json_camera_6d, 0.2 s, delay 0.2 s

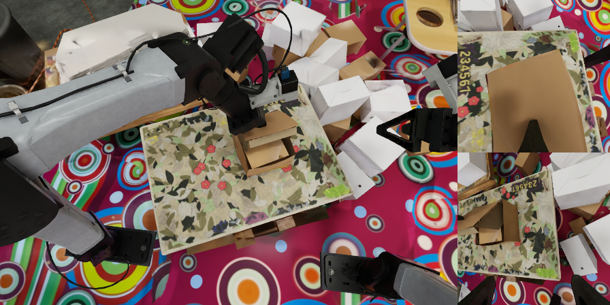R 318 -44 431, -42 -11 90, 91 -6 42, 80. L 72 -64 504, 60 31 74, 15 86 -49, 0. Camera 613, -2 -34 -94
{"right": {"position": [0.318, -0.044, 0.431], "rotation": [-0.011, -0.993, -0.121, 0.906, -0.061, 0.420], "gripper": 0.080}, "left": {"position": [0.072, -0.064, 0.504], "rotation": [0.788, -0.404, -0.464, 0.155, 0.860, -0.485], "gripper": 0.000}}

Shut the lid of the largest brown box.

{"right": {"position": [0.318, -0.044, 0.431], "rotation": [-0.011, -0.992, -0.122, 0.905, -0.062, 0.421], "gripper": 0.080}, "left": {"position": [0.073, -0.023, 0.527], "rotation": [0.789, -0.426, -0.442, 0.190, 0.854, -0.484], "gripper": 0.000}}
